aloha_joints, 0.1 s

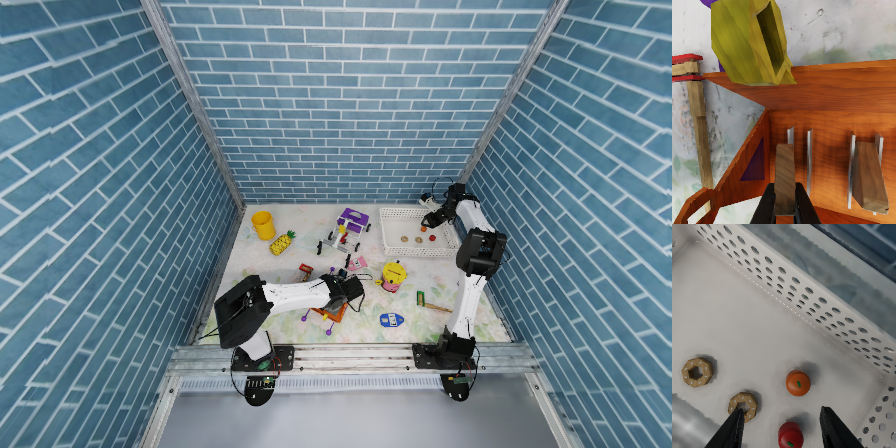R joints -13 133 121 -56 -19 -44, 540 -370 100, 42 25 -87, 56 -83 4, 55. L joints -63 91 54 -50 -26 -32, 187 105 55, 40 16 -90, -43 -84 -34, 13. Camera -138 74 864, 65 -1 -76, -1 -100 1
[-1.094, 1.587, 0.935, -0.870, -0.447, -0.553, 0.14, -0.229, 2.315, 2.104, -0.970, -0.335, -0.770, 0.59]

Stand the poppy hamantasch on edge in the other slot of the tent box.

[-1.098, 1.592, 0.933, -0.874, -0.483, -0.556, 0.07, -0.247, 2.413, 2.228, -1.074, -0.301, -0.785, 0.60]
